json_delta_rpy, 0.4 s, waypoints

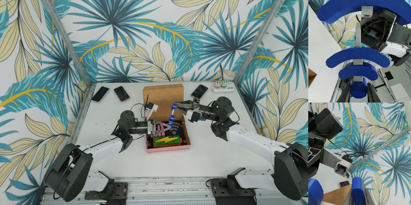R 278 -31 327, 24 96 11, 55 -23 80, 13. L 214 7 248, 0 -100 0, -49 0 87, 23. Camera -128 65 859, 62 0 -78, -2 -100 -2

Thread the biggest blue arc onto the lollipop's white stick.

{"right": {"position": {"x": 0.0, "y": 0.0, "z": 0.5}, "rotation": {"roll": 0.3, "pitch": 0.2, "yaw": -0.7}, "grip": 0.00}, "left": {"rotation": {"roll": 0.0, "pitch": -0.1, "yaw": 0.1}, "grip": 0.14}}
